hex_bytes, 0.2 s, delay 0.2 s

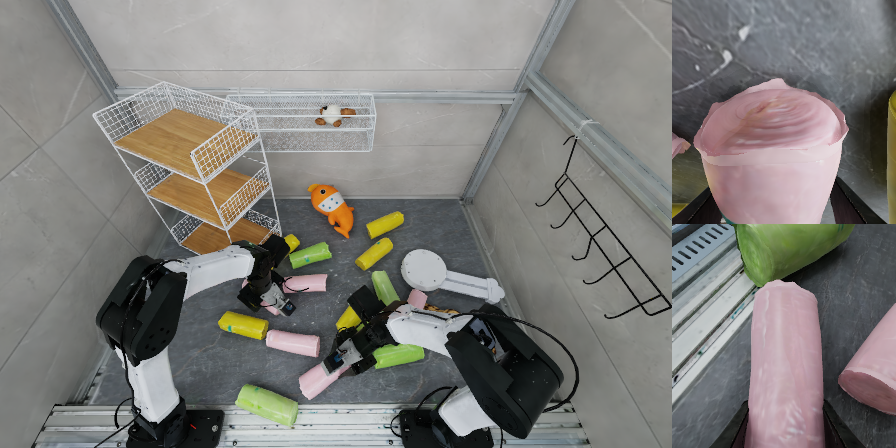R 4 766 174, -63 71 -31, -53 -10 84, 42. L -215 777 366, -14 99 9, -58 -1 -81, 70. Camera 801, 0 77 64, 100 0 0

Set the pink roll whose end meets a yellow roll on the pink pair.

8687BC85A6E47D394793B800800800800800800624
